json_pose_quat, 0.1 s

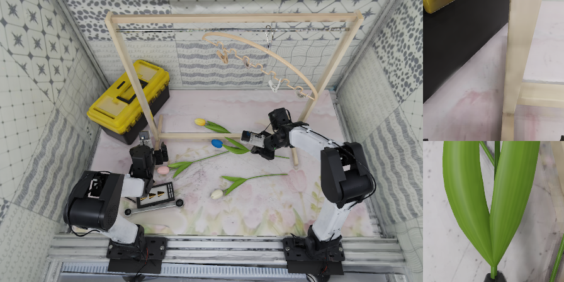R 361 -126 53, 13 50 -85, 98 -18 4, 2. L 377 296 65, 89 10 -45, 11 -99 -2, 92. Camera -99 32 921, 51 2 -86, 1 -100 -1
{"right": {"position": [0.361, -0.126, 0.053], "rotation": [0.157, -0.736, -0.621, -0.219], "gripper": 0.002}, "left": {"position": [0.377, 0.296, 0.065], "rotation": [0.036, -0.851, -0.040, -0.523], "gripper": 0.092}}

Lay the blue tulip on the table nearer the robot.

{"right": {"position": [0.346, -0.133, 0.110], "rotation": [0.152, -0.741, -0.619, -0.213], "gripper": 0.000}}
